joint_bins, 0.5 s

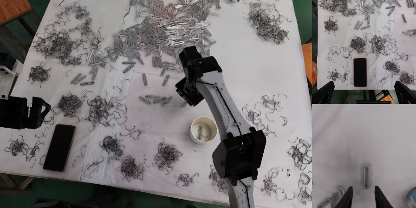R joints 23 147 137 -77 0 64, 464 -87 38, 4 2 -100, -67 -74 -4, 36. L joints 13 77 97 -83 6 12, 276 331 299, 45 1 -89, 0 -100 -1, 95. Camera 151 2 761, 35 4 -93, 14 -99 1

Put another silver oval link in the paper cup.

128 133 122 133 128 128 98 128 128 128 128 128 128 255
